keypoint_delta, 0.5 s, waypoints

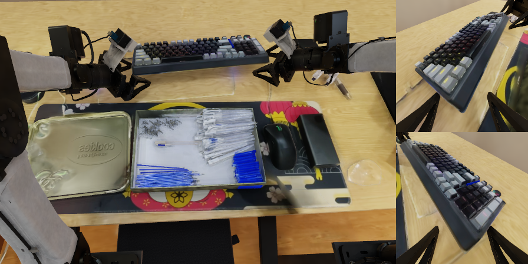R 200 526 507, -71 56 42, 49 -3 87, 85. L -156 519 450, 64 56 53, 66 -3 -75, 85. Camera 575, 2 88 47, 100 -2 0

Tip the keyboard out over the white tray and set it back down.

R441498462535492608563451545 L570497476437500608417447537
